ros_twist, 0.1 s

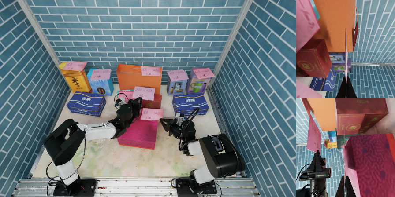R 323 -145 136, 69 70 -16, -13 -9 -99, 1. L 418 -16 220, 92 -37 -9, 8 -4 100, 1. Camera -121 -52 874, 64 -1 -77, -1 -100 1

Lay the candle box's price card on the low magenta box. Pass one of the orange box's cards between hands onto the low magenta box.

right_twist: {linear: {x: -0.001, y: -0.002, z: 0.005}, angular: {x: -0.03, y: 0.00, z: 0.03}}
right_gripper: {position: 0.000}
left_twist: {linear: {x: -0.026, y: -0.011, z: -0.010}, angular: {x: 0.00, y: -0.05, z: 0.00}}
left_gripper: {position: 0.000}
